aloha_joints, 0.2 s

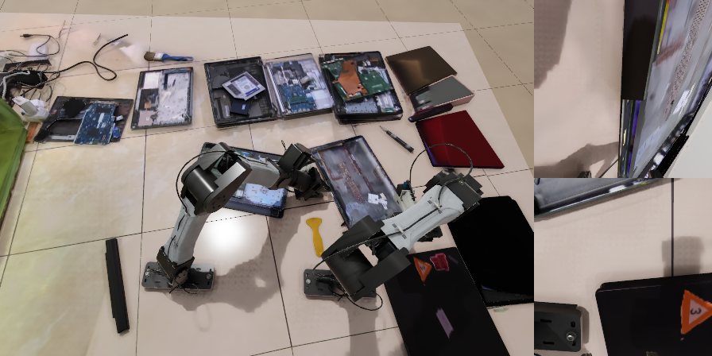R joints -55 70 59 -79 0 -60, 102 -376 142, -1 1 -100, 9 -100 -1, 30. L joints -46 125 71 7 34 -75, 287 -201 24, 0 -80 -60, 27 -58 77, 33. Camera -163 -34 882, 50 2 -87, 5 -100 0
[-0.804, 2.174, 1.231, 0.126, 0.589, -1.312, 0.36, -0.961, 1.223, 1.022, -1.383, 0.004, -1.053, 0.33]

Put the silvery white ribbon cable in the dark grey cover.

[-0.776, 2.045, 1.232, 0.036, 0.528, -1.252, 0.45, -0.961, 1.223, 1.022, -1.383, 0.004, -1.053, 0.32]
